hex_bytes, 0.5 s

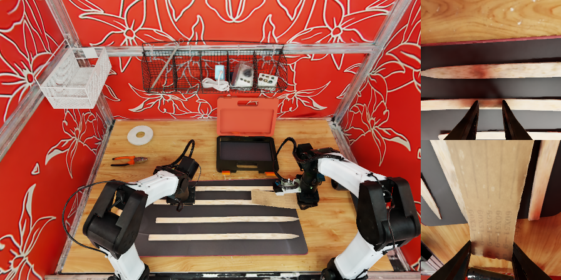R 331 818 398, 5 100 -7, 13 6 99, 57. L -113 855 417, 0 98 20, 100 1 -1, 37. Camera 875, -1 76 65, 100 1 0

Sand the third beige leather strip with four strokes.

A936417CD84E7D6A5A9178008008008008008009D8
